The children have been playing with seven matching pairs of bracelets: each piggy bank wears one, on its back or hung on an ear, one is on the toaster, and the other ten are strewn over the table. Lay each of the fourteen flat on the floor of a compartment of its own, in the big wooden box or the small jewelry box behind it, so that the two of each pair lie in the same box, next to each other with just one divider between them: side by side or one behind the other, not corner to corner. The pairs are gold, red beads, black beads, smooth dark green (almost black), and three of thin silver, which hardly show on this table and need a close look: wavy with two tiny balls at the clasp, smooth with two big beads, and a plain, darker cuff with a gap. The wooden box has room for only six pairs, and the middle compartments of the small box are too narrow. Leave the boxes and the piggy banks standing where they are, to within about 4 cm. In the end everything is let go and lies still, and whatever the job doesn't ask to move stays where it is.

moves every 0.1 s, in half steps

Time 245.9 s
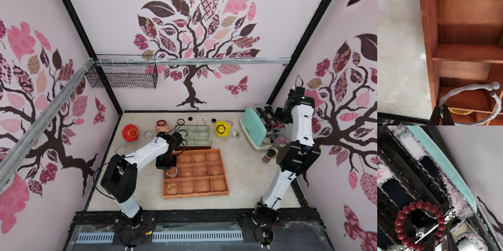C550 R632664394521591537589498454013 L470699335485598488599515505005

R508490511508500501500
R508492511508500501500
R508492511508500501500
R506492511506500501500
R506492509506500501500
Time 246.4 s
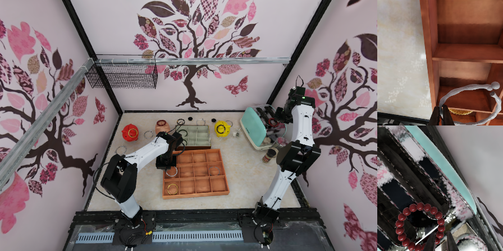C550 R633664394521590537589498454013 L470699335485598488599515505005

R505492507506500501500
R505492507
R505494507
R502492510506498501518 L502508502502502500496
R498492511506498501518 L503514504
R488492514508496501511 L503516506504504499496
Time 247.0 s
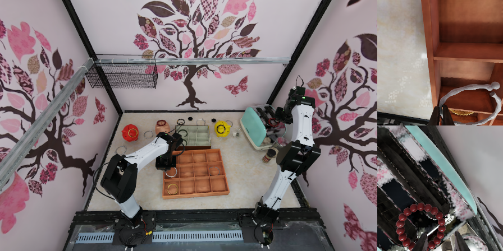C550 R632664394521590538589498454030 L469700335485598487599516505005

R479490520508496501500 L508516509506504499496
R472490523508496501500 L508520511506502497496
R464488525508496501500 L508524509506502497496
R462490527509498503500 L508528509506502497496
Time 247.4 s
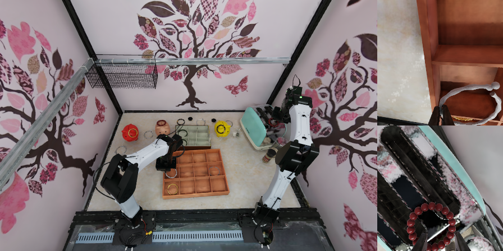C550 R628664396520590538590499457030 L469703334484598488599516504005

R464492527509500505500 L508530511
R468496526509502505500 L510530512
R470502526509502503500 L510532512
R476510525507502503500 L510534512
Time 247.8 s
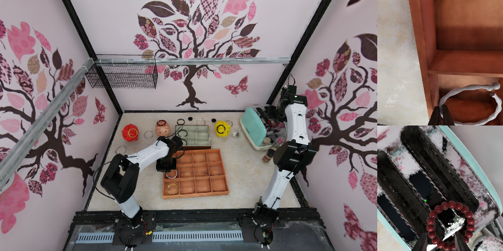C550 R623664398518590540591501458030 L469706335485598490599515504005

R483518519 L507540507
R494520513 L507538507
R500518512504504501500 L507536507
R500508512506504501500 L507534507
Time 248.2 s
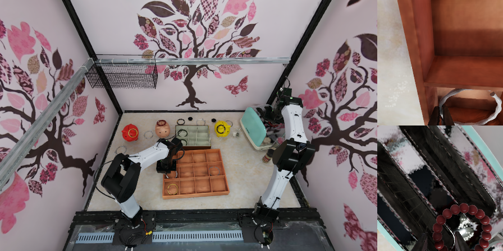C550 R622670399517591537590501457030 L469709335486599491599515504005

R500496514510502498500 L507534507
R500498512508502499500 L507534507
R499498508508502499500 L507534505
R497498507506502501500 L507528505
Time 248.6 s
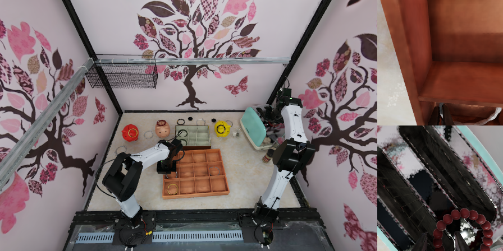C550 R622670400518590539590501457030 L469712335486599491599515504005

R497498505 L507522505
R497498505 L507518505
R497498505 L507516505
R497498505 L505514503
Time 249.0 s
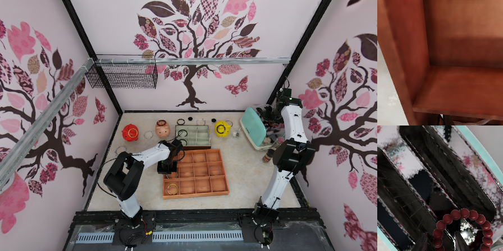C550 R622670400518590539590501457030 L470714336486599491599515504005

R497498505 L504510501
R497498505 L504508501
R497498505 L504508501
R497498505 L504508501
R497498505 L504508501
R496498503 L504508501
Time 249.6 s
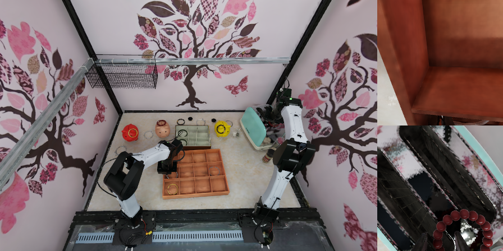C550 R622670400518590540590501456030 L470714336486599491599515504005

R496498503 L504508501
R496498503 L504508501
L502504502
L502502502
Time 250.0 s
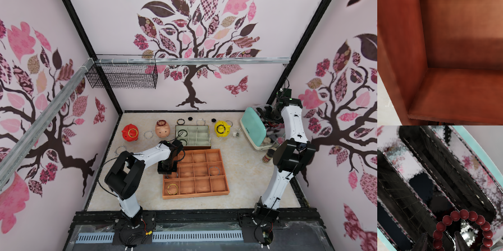C550 R622670400518590540590502456030 L470714336485598491599515503005

L502502502
L502502502
L502502502
L502502502
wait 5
R498500500500498500469 L502502502500498500514
R496498501500498500469 L502502502500498500507
R494500501500498500487 L500490498498498500505
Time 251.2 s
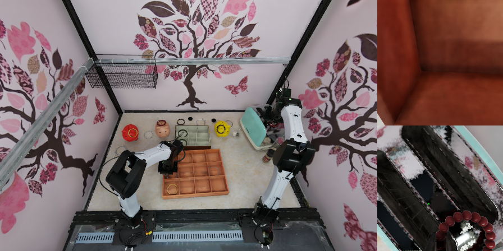C550 R622670401518589541590502456011 L470716336486598490599515503013

R498498500500498500490 L493472493
R499494496498498500490 L493450493
R499488492498500500490 L493430495
R498466490500500500490 L496418499
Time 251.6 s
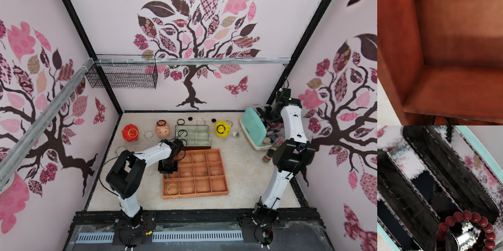C550 R621670400518590541590502456011 L471712336485598489599515503012

R498444490504500497490 L494412501506498497500
R481436483504498499490 L474424515509502494500
R462446470502498500490 L452436529512504490500
R425468446492494503490 L415446549510514490500
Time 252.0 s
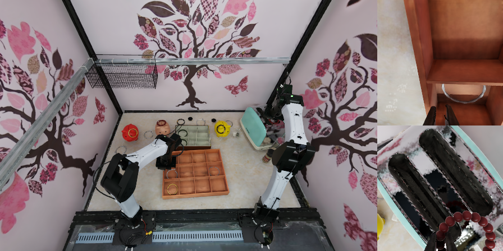C550 R617663400517589543591503458011 L468704339488599493599512503012

R399466424491494506490 L390450566510526488500
R376470408489492506490 L369460574508544490500
R367480404489492506490 L359466574506560491500
R367502404491492504490 L352476571505576493500
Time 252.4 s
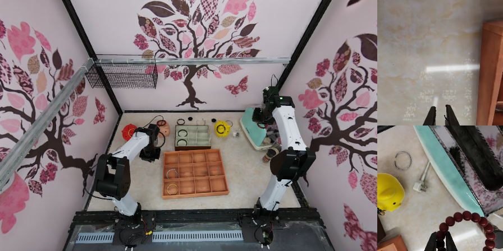C550 R594661388509592538594505466011 L446700351492600496599508490012

R370520409491492504490 L352488569501586494500
R375530414494492503490 L356504558497592494500
R377530426502490502490 L361510553497596492500
R376534432507488503490 L374510547499592492500
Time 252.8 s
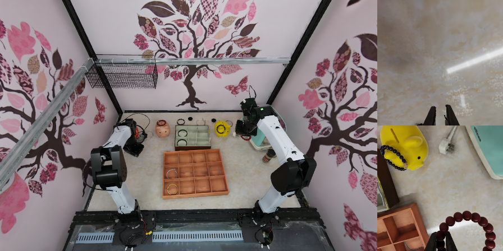C550 R570669372502595531597505477011 L421703360494600496590504456012

R375536437511486504490 L384508545503586491500
R374542441513484506490 L399508540505578493500
R374546441515484505490 L411508538505570493500
R376546445516484507490 L425508536507558495500
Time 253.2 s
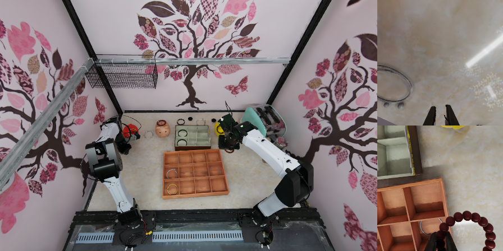C550 R546680357495595530599507493011 L404707366495600497570501428012

R379544450516484509490 L435510532507550495500
R391540458516486511490 L451510523508538497500
R400536465516488511490 L461510521508528497500
R414532471516492509490 L478506514506518497500
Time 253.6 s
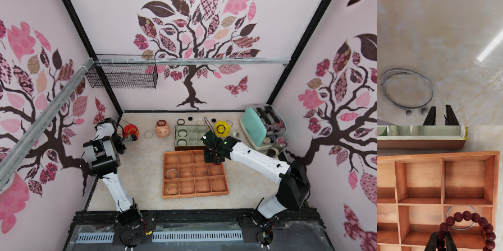C550 R527689346487594531599512507011 L396711369496600498556501417012

R421532475514492508490 L488502510505512495500
R436534483511496506490 L493494505503506495500
R447540487507496503490 L494490503504502497500
R462536492 L494488503
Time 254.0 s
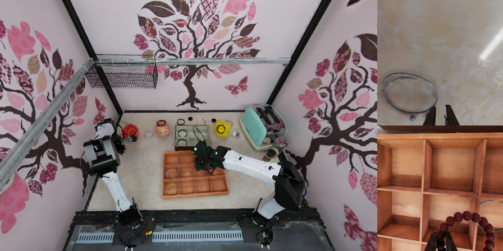C550 R516695339481593532598516514011 L395713369496600499552501415012

R471530497506500499490 L496488501
R486522502506502497490 L496488503
R497518505503502493490 L496488501
R504512509503504493490 L496488501
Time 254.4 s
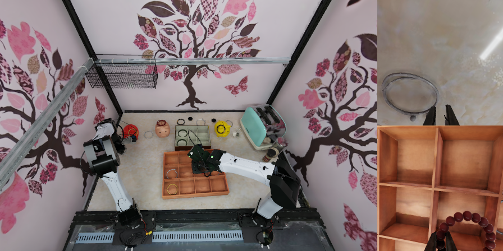C550 R513698337480593532597516515011 L395713370496600499552501414012

R506510511505504493490 L496488501
R506504511505504495490 L496488501
R506504511505502495490 L496488501
R508504511505502495490 L496488501
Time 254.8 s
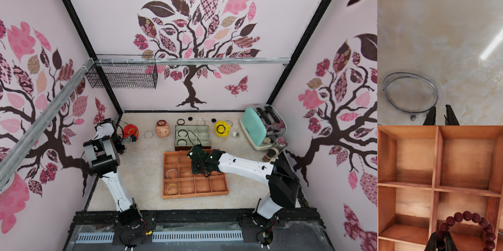C550 R512699337480593532598516515011 L395713370496600499552501415012

R510504510505502493490 L498488500
R510504510503502493490 L500490500
R510504510503502493490 L502492500
R510504510503502493490 L504492499
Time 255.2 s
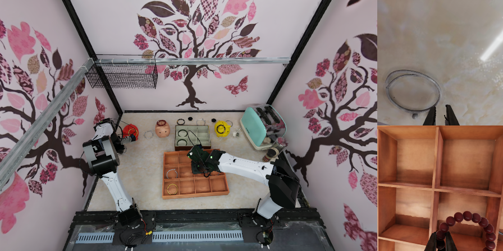C550 R512699337480593532598516515011 L395712370497600500553502415012

R510504510503502493490 L502492498
R510504510503502493490 L502492498
R510502510503502493490 L504492497
R507500507 L502492498
R505498505 L502492498
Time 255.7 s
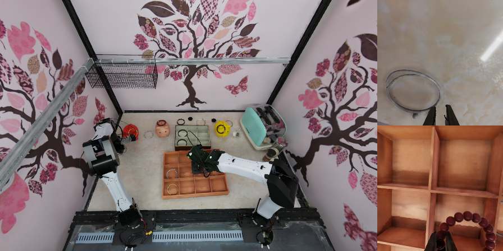C550 R513700338482593532598514515010 L395712370497600500552502415012

R503496504 L502492498
R501496504 L502494498
R501496504 L502494498
R501496504 L502494498
R501496504 L502494498
R501496504 L502494498
R501496504 L502494498
R501494504 L502494498
R501494504 L502494500
R501494504 L502494500
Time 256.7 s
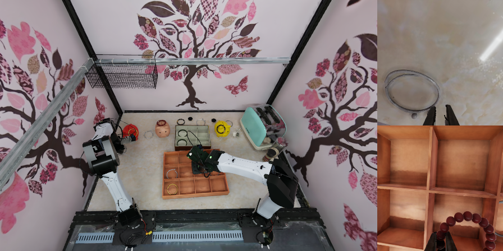C550 R513700338483593533598513514010 L395712370497600500552501415012

R499494504 L500494500
R498494502 L500494500
R498494502 L500494502
R497500507504498501490 L500496502502500500515
R495504509 L500496502502500500515
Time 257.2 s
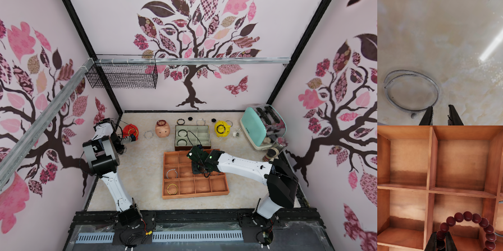C550 R513700338483593533598513514010 L395712370497600499552501415022

R494504509 L498496502502500500509
R495512507 L498498500
R497516507504496499490 L498500500
R497516507
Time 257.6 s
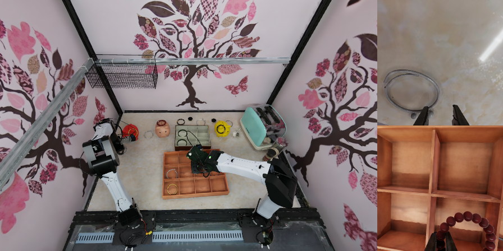C550 R512701339482592534598514515010 L395712370498600500553501415026

R499518504 L498502502
R501520504 L496504503
R500520502 L496504503
R500520502 L496506503
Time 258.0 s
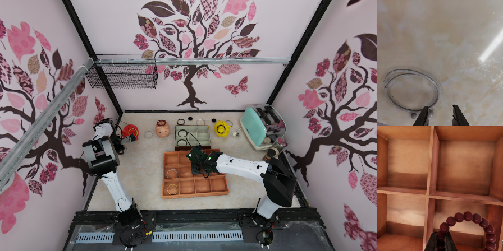C550 R513703339482592534598513515010 L395712369498600500553501415026

R498520502 L496508503
R500518502 L496510503
R500520502 L496512503
R500520502 L496514503
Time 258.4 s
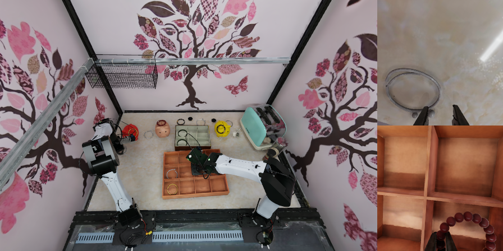C550 R513706339482592534598513515010 L394712370498600500553502415026

R501520504 L498514502
R501520504 L498516500
R500520502 L498518500
R500518502 L498520498
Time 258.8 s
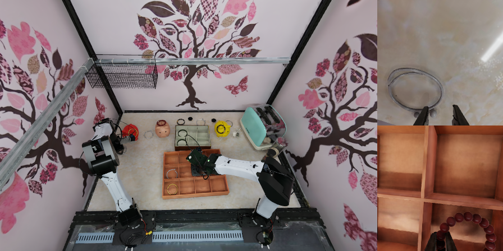C550 R513708339482592534598513515010 L394712370497600501552502415026

R500520502 L500522498
R500520502 L500524498
R500520502 L501524496
R500520502 L503526495
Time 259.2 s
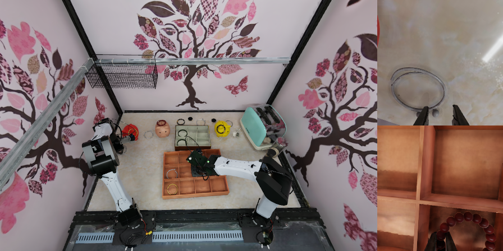C550 R513711339482592534598513515010 L393712371497600502552504415026

R500520502 L503530493
R500518502 L503530493
R500516502 L503530493
R500514502 L503532493
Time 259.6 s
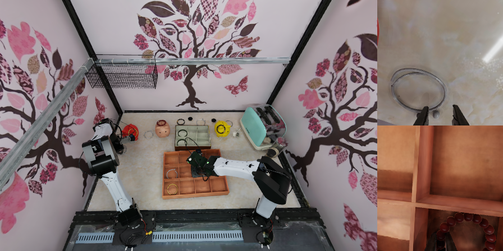C550 R513713339482592534598513515010 L393712371496600503552504415026

R500510502 L503534491
R502508502 L505536491
R502506502 L505536491
R502506502 L503536493
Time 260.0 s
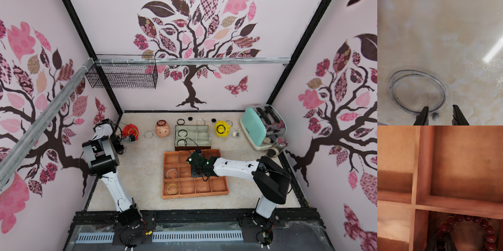C550 R512713339482592535598513516010 L393713371496600503552504415026

R502506502 L503540493
R500504500 L503544493
L505542491
L505544491
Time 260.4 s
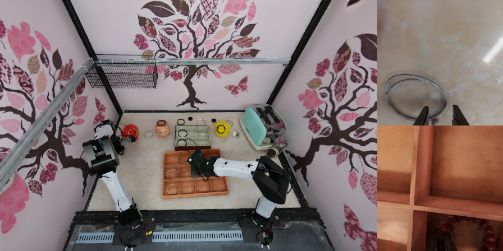C550 R513714339482592535598513516010 L393716371497600502552504415026

L503544493
L503542493
L503542493
L505544493
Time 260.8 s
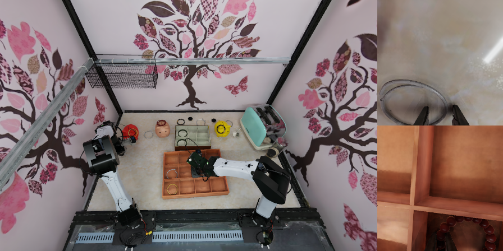C550 R513714339482592535598513516010 L393718371497600502552504415026

L505540493
L500500500500500500500
L500500500
L500500500
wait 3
R500500500500500500514 L498506502500500500474
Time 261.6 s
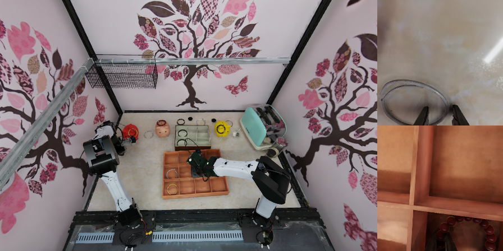C550 R513714339482592535598513516011 L393718371496600503552504415019

R500500500500500500507 L500510502500500500474
R502490500500500500505 L500510502500500500490
R506480497 L500510500
R506462497498500498500 L500494498
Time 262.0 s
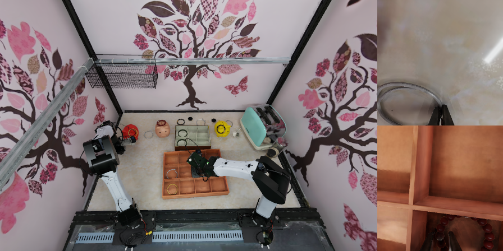C550 R513714339483592534598512516017 L393718371496600503552504415004

R505444495 L502478498
R500424500 L507462493
R496412503 L512448490500498498496
R510416521506500497500 L538446471497492496497
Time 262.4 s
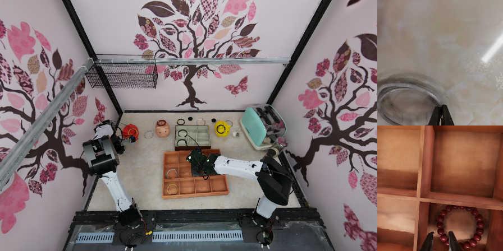C550 R513707339484593534598511516017 L394715370498600501553502415004

R526428534510500486500 L562446459497488494496
R550432564515498469500 L601450438494482491497
R569434589519498456500 L634462421490480488496
R581436616520494440500 L656468416489480486497
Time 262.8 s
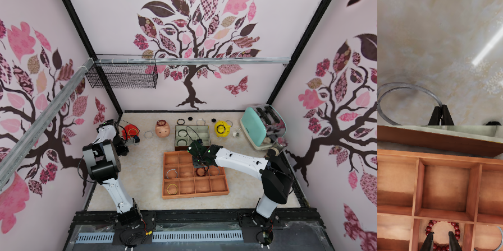C550 R518697350495591541599498517017 L407707361501600499557499418004

R591444626520490427500 L660468415491480485496
R596452627517488422500 L660468417494482487497
R597454623514486420500 L658470419494486489496
R592456616511488427500 L661472421494490489497
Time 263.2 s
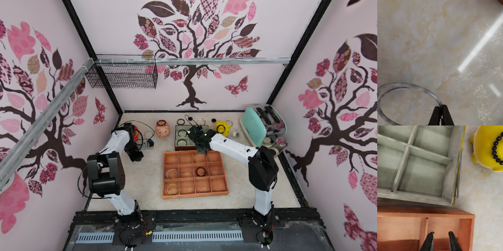C550 R529692371523584550592464518017 L433701350506600497558494419004

R584458607510488431500 L659474421492494489497
R576464596508492440500 L659476421492498489497
R570466587507494448500 L657478424490500492497
R562474574507498458500 L657480424490502492497
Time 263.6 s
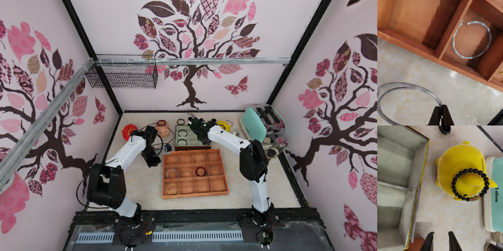C550 R539690387542573554578440519017 L460696339511599495551490415004

R556478565506500464500 L655482424488502492497
R546482553504502475500 L654480428488502492497
R536486544505504481500 L655474436488500492497
R526488530504504487500 L654478442487498494497
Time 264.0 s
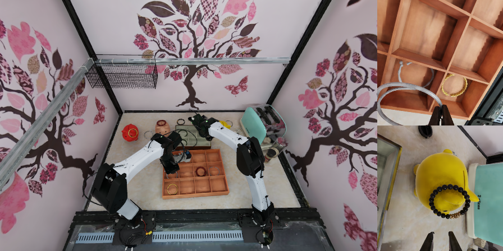C550 R546690395551566555570431518017 L485692328515598490542484411004

R518490521503504491500 L650490441483496497497
R510488512 L634500442482492501497
R508488509 L622504444482490503497
R507486505 L607508451485490507497
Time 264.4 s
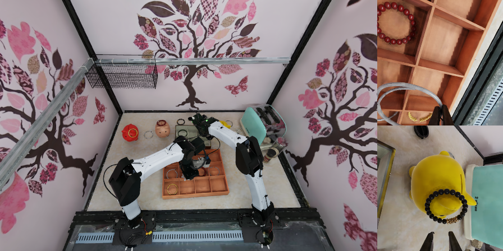C550 R547690397553565554568429518017 L507690319515597482540477411004

R507486505 L596510455485490509497
R507488505 L578516460487490508497
R507488505 L565520464488490510497
R507488505 L547524469490492510497
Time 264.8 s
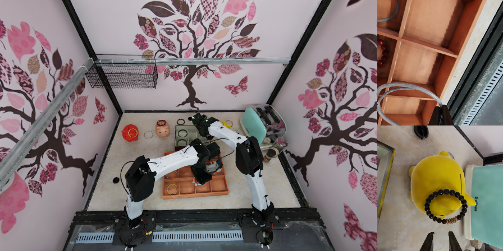C550 R547690397553565555568429518017 L520692314513596477542473413004

R507488505 L541526477493494507497
R507488505 L523526482495496507497
R507488505 L514524487497496505497
R507488503 L511518492
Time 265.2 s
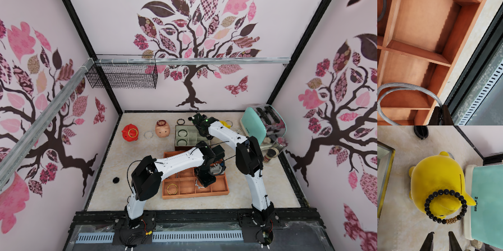C550 R547690397553565555568429518017 L523694312510596474545472415004

R507488503 L509514494
R507490503 L509514492
R507494503 L507514493
R507494503 L507514493
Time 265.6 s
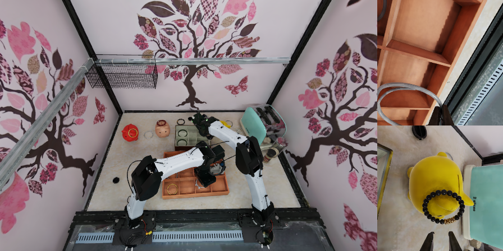C550 R547689397553565555568429517017 L523694312511596474545472415004

R506494501 L507514493
R504496501 L507514493
R502496500 L507514493
R502496500 L507514493
R502496500 L507514493
R502496500 L507514493
R502496502 L505514493
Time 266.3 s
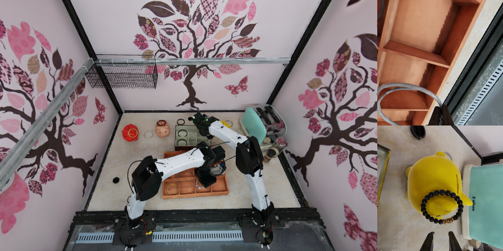C550 R547689397554564554568429517017 L524695311510596474545472415004

R502496502 L504510497
L500508500
L498506500
L498506500
L498504500
L498506498
L498506498
L498506498
L498506498
L496506499
L496506499
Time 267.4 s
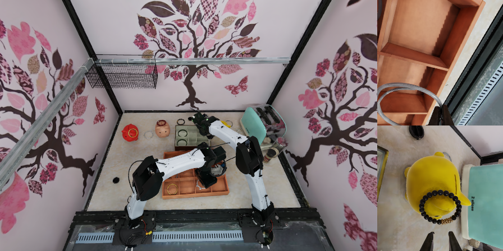C550 R548688397554564554568429517017 L525696311510596474545472415004

L496504499
L498504498
L496504499
R500500500500500500540 L498518502505510503496
R500502502500500500540 L501532504513518504496
R503504504500500500540 L501538504513518504496
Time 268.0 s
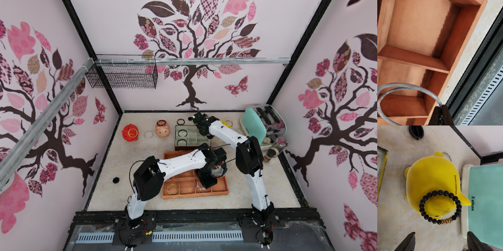C550 R548689397554564554568429517060 L525698310509596475543474414004

R505506503500500500534 L497536505511514502496
R505506505500500498525 L498528511508508501496
R505508505502498498508 L498524513506504501496
R503508506 L498524513506504501496
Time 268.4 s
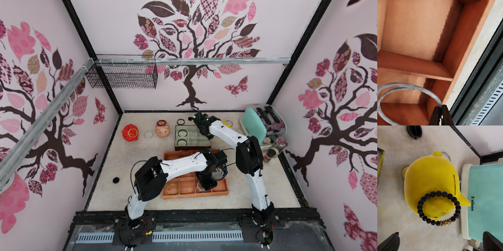C550 R548689398555564554568428516089 L525702310508597477540475412004

R501508506 L496526511
R507512507 L494528509
R512518508 L495526509
R516524511497496494500 L495526509
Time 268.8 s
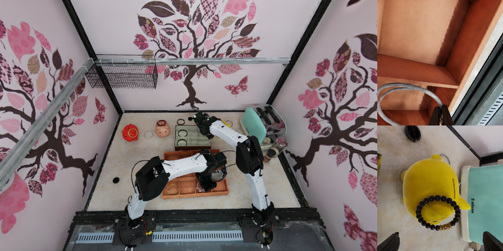C550 R549690399554563555568428515089 L525705310507597477540476412004

R517526513497496494500 L495526509
R515528516497496496500 L495526509
R513530516 L495524509
R510528512 L495520509
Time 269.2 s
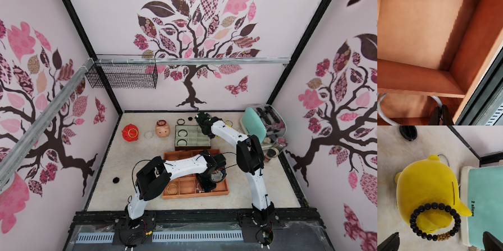C550 R552692402555563555568428515089 L525708310508597477540476412004

R508524509 L495518509
R508524509 L495518509
R505524507 L495520507
R505524505 L493522507
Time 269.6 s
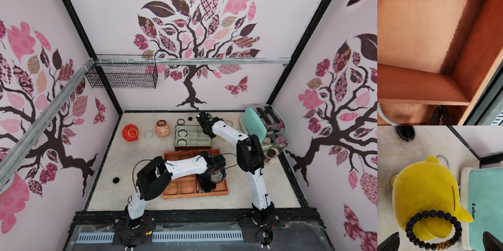C550 R554693403555562555567427514089 L525710310508597477540476412004

R503522504 L493524507
R500520502496496499500 L493520507
R500518500496496499500 L495514509
R500518498 L495508509
